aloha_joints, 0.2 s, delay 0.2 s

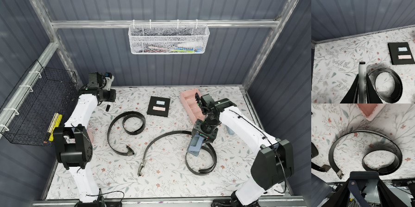R joints 22 96 82 -74 -13 47, 277 -159 139, -4 23 -97, -44 -88 -19, 56. L joints 2 112 99 -36 11 10, 531 284 179, 65 -18 -74, -23 -97 3, 15. Camera -111 44 898, 62 0 -78, -1 -100 -1
[0.033, 1.963, 1.731, -0.620, 0.185, 0.167, 0.16, 0.377, 1.675, 1.435, -1.284, -0.223, 0.823, 0.60]

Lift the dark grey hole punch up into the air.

[0.009, 2.279, 1.900, -0.581, 0.155, 0.234, 0.00, 0.559, 1.801, 1.531, -1.040, -0.267, 1.259, 0.16]
